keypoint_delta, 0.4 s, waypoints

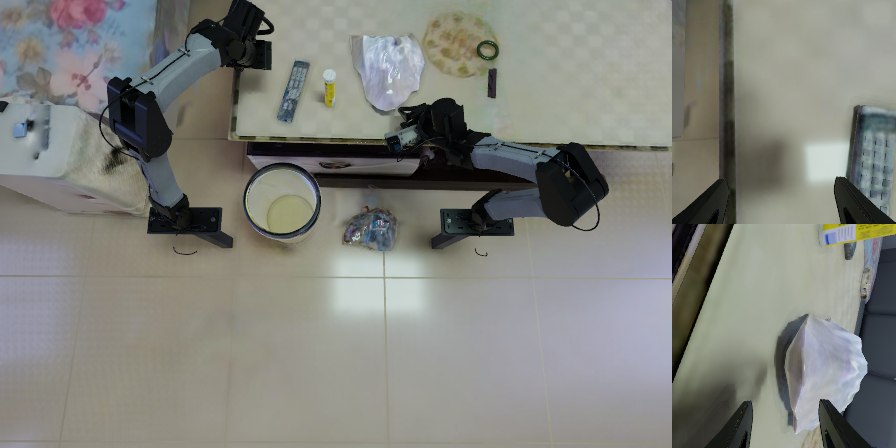R 194 896 504, -53 55 65, -27 -83 48, 46. L -224 838 654, 2 84 54, 100 2 -6, 73. Camera 1409, 0 98 21, 100 0 0

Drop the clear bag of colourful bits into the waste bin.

R501474453500518481493493505 L445504508484506505475504478
